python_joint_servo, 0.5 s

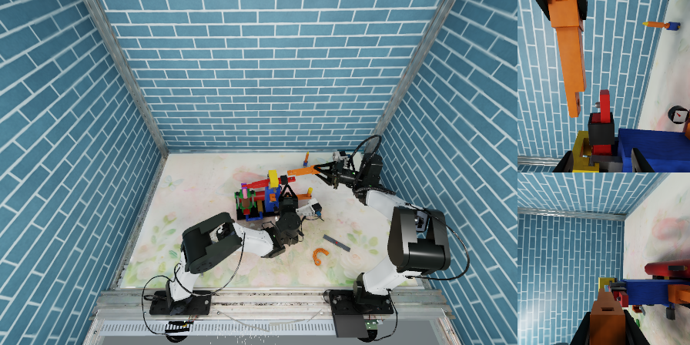R joints -6 92 54 23 -71 70, 402 -184 248, 41 90 -11, 3 -13 -99, 24. L joints -66 117 61 59 -63 86, 333 -71 204, 100 -6 2, 1 -12 -99, 47. Camera -123 35 861, 64 0 -77, 0 -100 -1
right.servo_j([-0.100, 1.614, 0.935, 0.407, -1.233, 1.223])
right.gripper.move(0.024)
left.servo_j([-1.146, 2.044, 1.070, 1.030, -1.093, 1.507])
left.gripper.move(0.047)

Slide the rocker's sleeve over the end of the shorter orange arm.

right.servo_j([-0.107, 1.614, 0.902, 0.431, -1.251, 1.229])
right.gripper.move(0.000)
left.servo_j([-1.146, 2.044, 1.071, 1.032, -1.093, 1.502])
left.gripper.move(0.048)
